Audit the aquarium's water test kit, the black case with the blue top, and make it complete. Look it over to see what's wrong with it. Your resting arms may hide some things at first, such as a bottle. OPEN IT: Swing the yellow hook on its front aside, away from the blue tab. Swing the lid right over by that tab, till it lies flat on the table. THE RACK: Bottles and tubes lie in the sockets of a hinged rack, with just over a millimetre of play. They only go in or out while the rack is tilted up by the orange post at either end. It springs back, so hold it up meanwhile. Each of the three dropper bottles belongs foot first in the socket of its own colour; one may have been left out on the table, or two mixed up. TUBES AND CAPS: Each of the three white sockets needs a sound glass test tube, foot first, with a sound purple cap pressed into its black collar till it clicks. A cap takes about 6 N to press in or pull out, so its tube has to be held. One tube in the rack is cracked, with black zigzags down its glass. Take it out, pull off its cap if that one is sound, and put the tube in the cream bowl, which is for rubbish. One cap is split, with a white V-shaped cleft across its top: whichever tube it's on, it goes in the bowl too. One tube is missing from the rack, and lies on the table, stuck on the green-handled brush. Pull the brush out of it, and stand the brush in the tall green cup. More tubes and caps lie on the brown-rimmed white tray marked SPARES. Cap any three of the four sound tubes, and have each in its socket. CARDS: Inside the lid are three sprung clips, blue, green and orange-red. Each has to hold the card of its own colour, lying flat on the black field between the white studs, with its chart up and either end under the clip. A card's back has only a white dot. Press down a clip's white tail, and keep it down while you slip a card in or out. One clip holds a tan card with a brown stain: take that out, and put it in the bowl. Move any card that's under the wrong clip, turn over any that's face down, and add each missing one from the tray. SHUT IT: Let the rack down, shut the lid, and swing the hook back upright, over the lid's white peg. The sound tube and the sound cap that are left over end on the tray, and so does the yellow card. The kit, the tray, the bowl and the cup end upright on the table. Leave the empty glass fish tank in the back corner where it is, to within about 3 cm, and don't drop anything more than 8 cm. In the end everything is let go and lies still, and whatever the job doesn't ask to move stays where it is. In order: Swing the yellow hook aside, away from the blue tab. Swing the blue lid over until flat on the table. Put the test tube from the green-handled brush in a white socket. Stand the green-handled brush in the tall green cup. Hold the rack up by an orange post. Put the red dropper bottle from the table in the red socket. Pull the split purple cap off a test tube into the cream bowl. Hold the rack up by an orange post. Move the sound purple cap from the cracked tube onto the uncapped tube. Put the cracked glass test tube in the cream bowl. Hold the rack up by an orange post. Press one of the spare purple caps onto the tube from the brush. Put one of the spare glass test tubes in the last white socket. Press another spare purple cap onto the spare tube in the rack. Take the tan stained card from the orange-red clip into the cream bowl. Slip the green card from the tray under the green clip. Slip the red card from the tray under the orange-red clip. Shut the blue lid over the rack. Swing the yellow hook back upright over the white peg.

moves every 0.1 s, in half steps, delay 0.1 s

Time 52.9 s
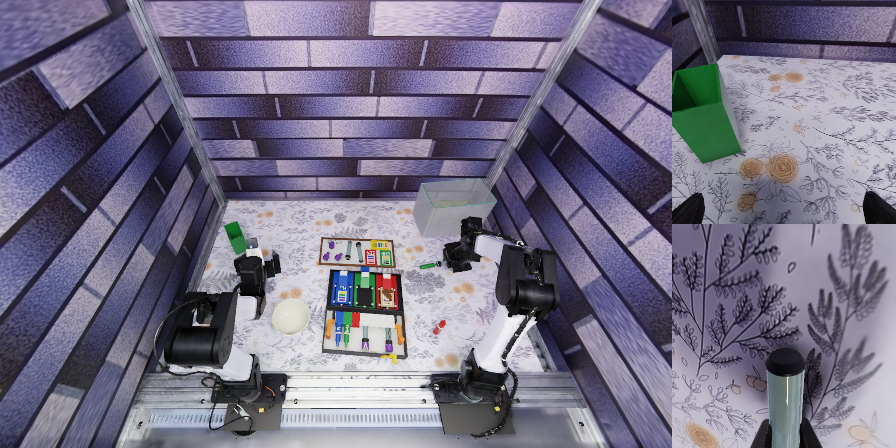C550 R605718389492594533518534408016 L436696386483534592599504517094

hold
R502498501
R504498502
R504498502
R504496502500500500516
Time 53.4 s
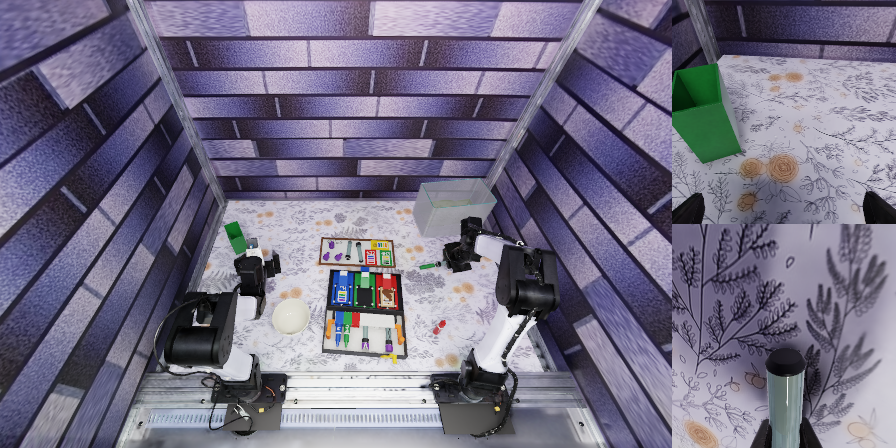C550 R605718388492594532518533407016 L436696386483534592599504517094

R504498502500500500516
R504498502501500498513
R506494510
R508494511
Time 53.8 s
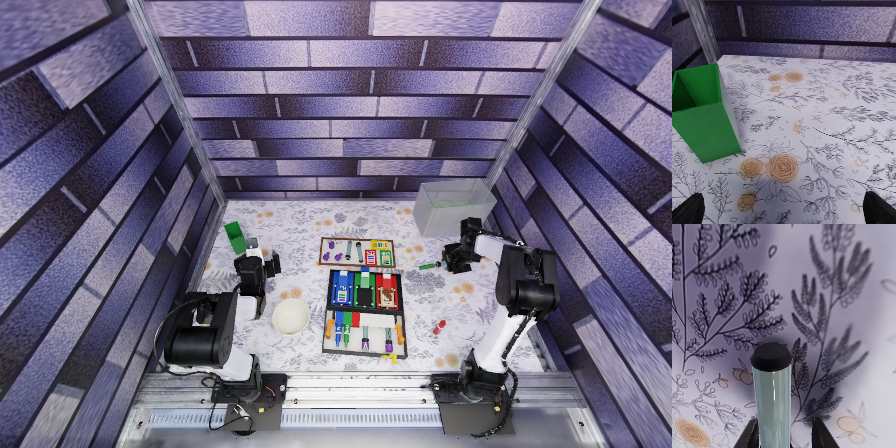C550 R605718387491595530518531407031 L436696386483534592599504517094

R506494510
R505494512
R505494512
R504494509502502492500
R504494509498502486500
R504494506490504475500
R504494506484506465500
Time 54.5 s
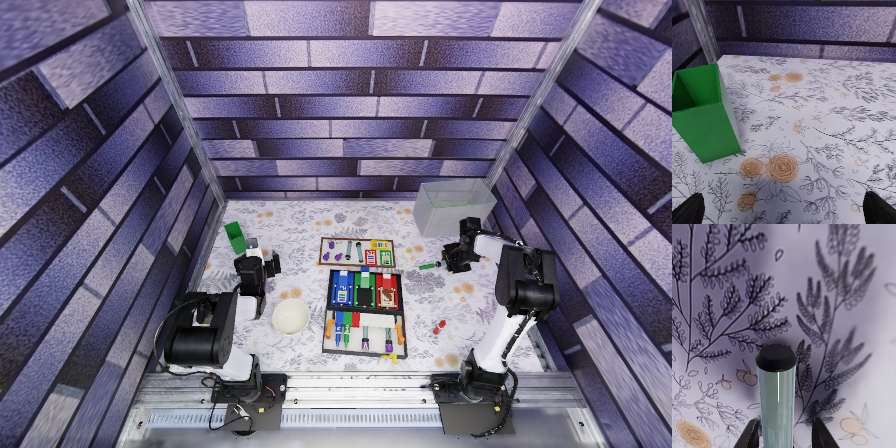C550 R604717388495595530520531407031 L436696386483534592599504517094

R504500500478508460500
R511516488471510456500
R516530477467514454500
R519532472464514452500
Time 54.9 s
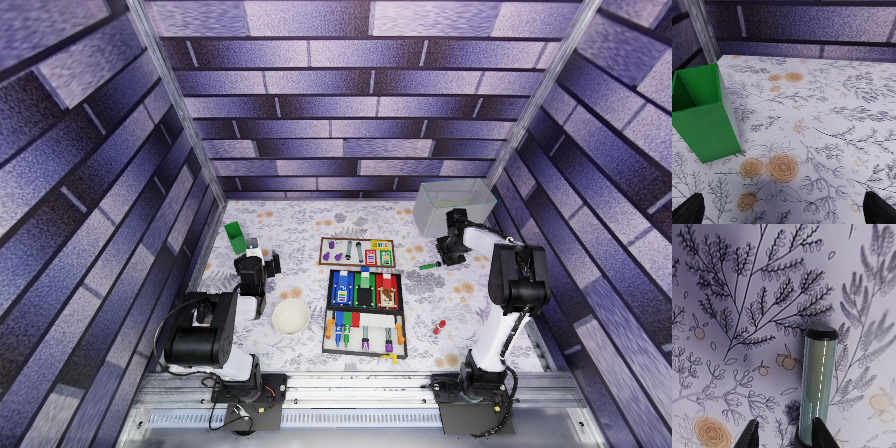C550 R603714392513596526524522406031 L436696386483534592599504517094

R519532472464514452500
R519532472465514450500
R520532470472512463500
R521532468477510475500
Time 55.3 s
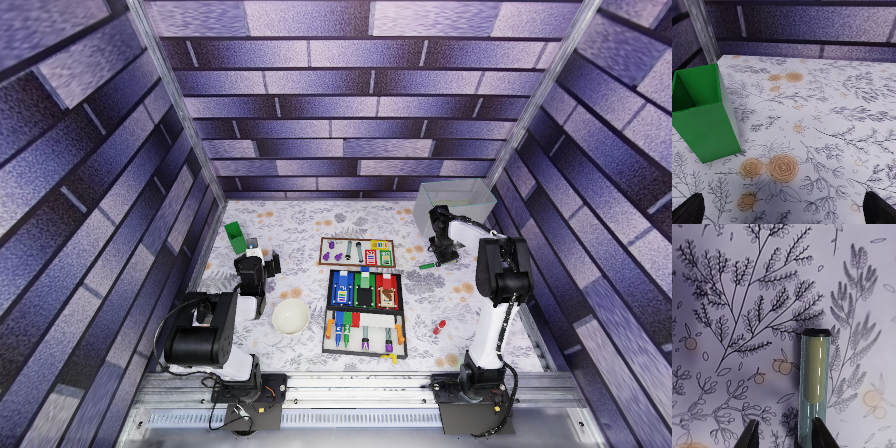C550 R602715392533593516524508403031 L436696386483534592599504517094

R521530468480508485500
R517530475483506489500
R515530476484506492500
R513528480486506493500
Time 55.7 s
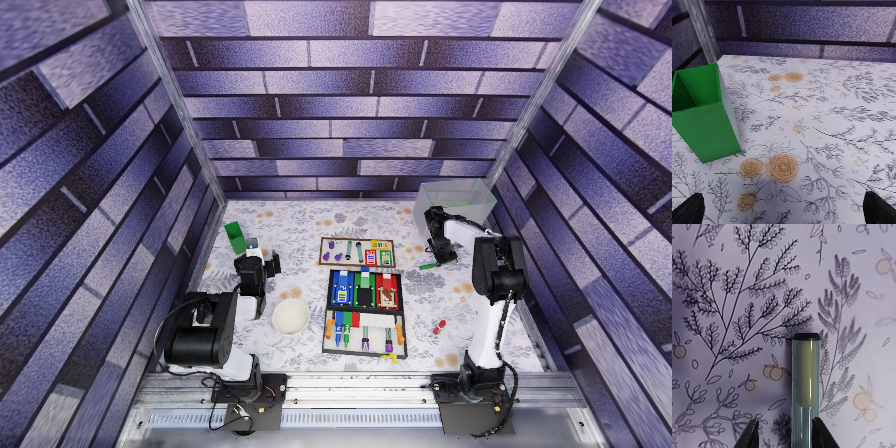C550 R604715391537592513522504403031 L436696386483534592599504517094

R511524483489504495500
R505512489495502497500
R504496497
R503492499
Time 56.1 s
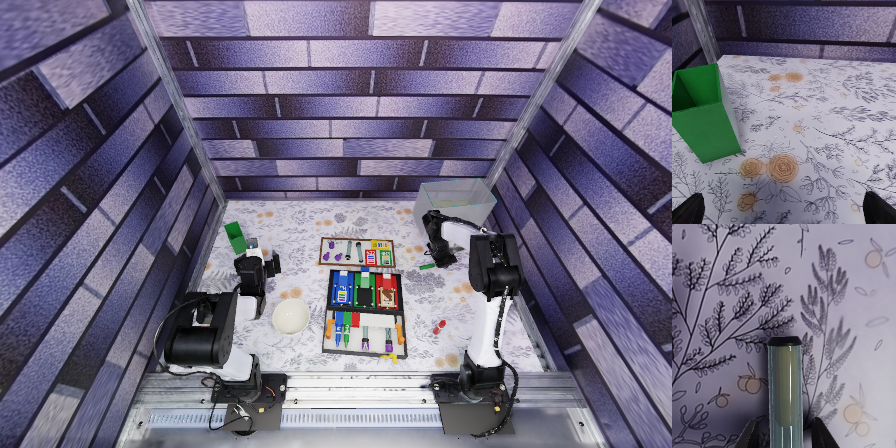C550 R604719389538592507521499402031 L436696386483534592599504517094

R503492499
R500494500
R500494500
R500494500
R500494500
R500494500
R500494500
R500494500
R500494500500500500492 L523494489500502491500
R500496500500500500492 L547488479501504485500
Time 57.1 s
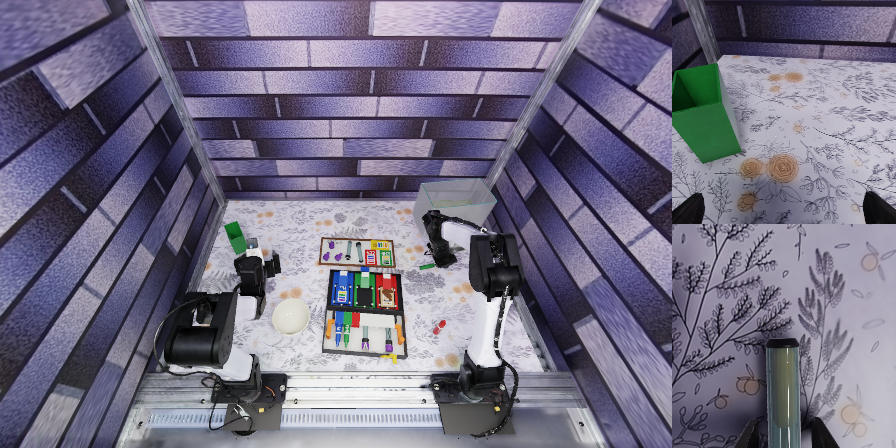C550 R605719389539592507521499402028 L436696386483534592599503517094

R500498500500500500484 L568482468501506476500
R499498502500500500485 L575482460499504470500
R499498502500500500490 L570492455496502469500
R499486502500500500492 L569502452492500467500
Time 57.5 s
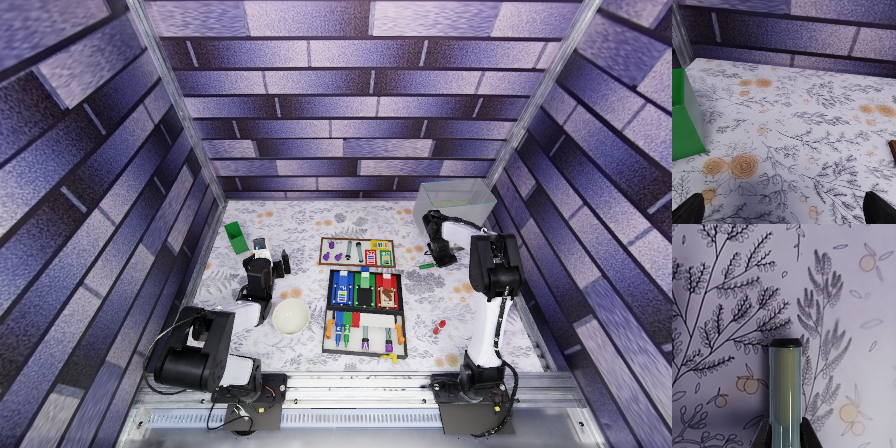C550 R605719388539592507521499402016 L450689382495531595599490509094

R499476502500500500493 L566508451491500469500
R498464504502500501494 L566508451491498469500
R477454502506496505490 L565506452491498469492
R457448496508492511490 L564506454491498469492
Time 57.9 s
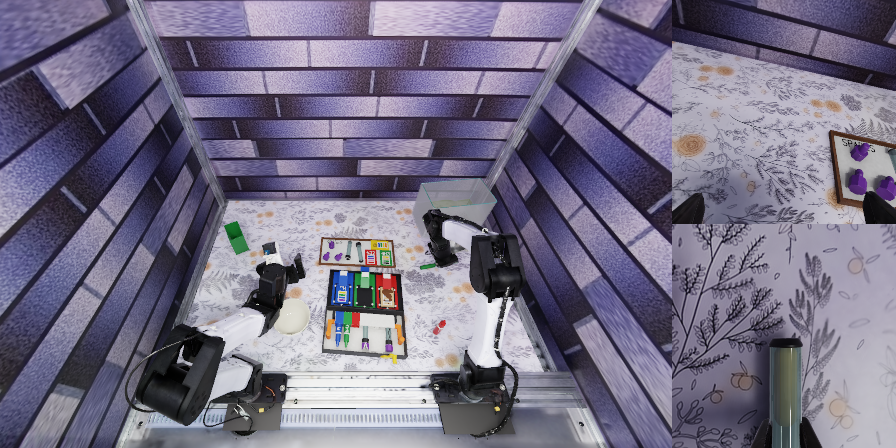C550 R605716387539592506521498402016 L464687375505532594597475503091

R443448489508490515490 L561504455493496470484
R419464479506486519490 L560502457494496468484
R406482468503486524490 L562498458496496469484
R402494463502486526490 L560494461497494467484
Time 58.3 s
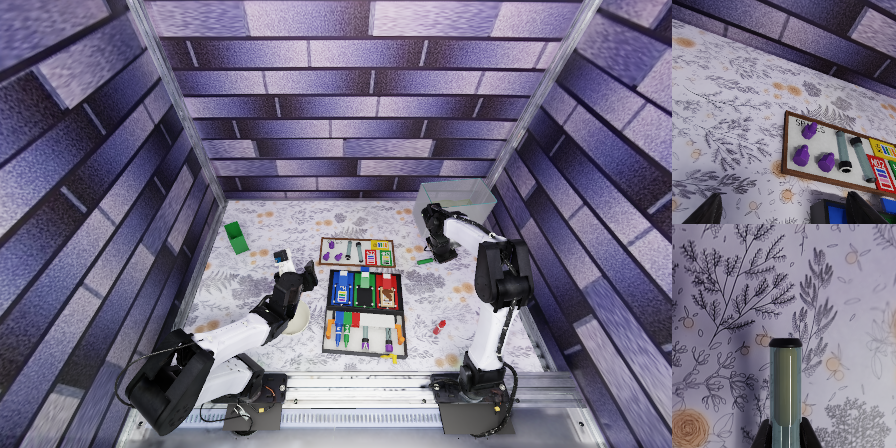C550 R598707386535593514526505404016 L476687369514533593593462500072

R401494465503486529490 L563492465499494466484
R401490470506486528490 L564488468499494466484
R399486473510486530490 L566486471499494466484
R397486477510486530490 L570478473503496463486
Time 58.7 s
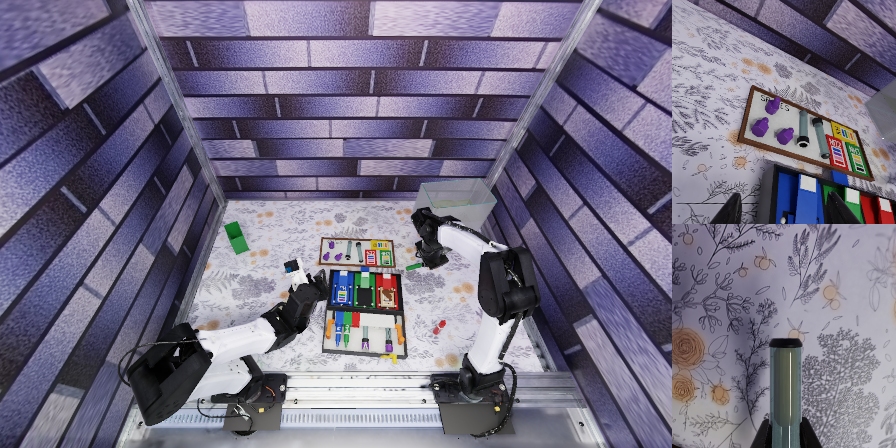C550 R582704379523596518535509407016 L490688360523533591585448498044

R396486476509486531490 L572476474504496462493
R396486480509486531490 L573478472504496462500
R395488478509486531490 L575478473505496460500
R395486478509488531490 L576476474505496460500
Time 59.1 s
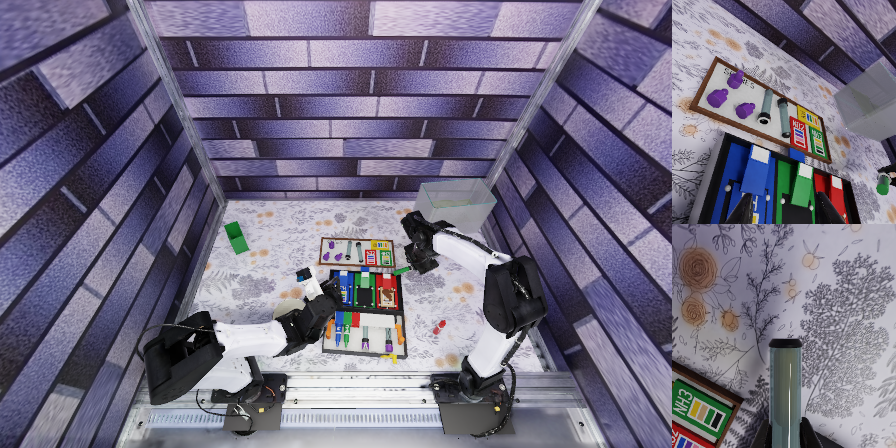C550 R569701374510597523541517410016 L503688354531529590576435495037

R395486478509488531490 L576476474505496460500
R396484478509488531490 L576476474503496459500
R402486481510488530490 L571478476504496462500
R412488484508488529490 L560480479502496465500
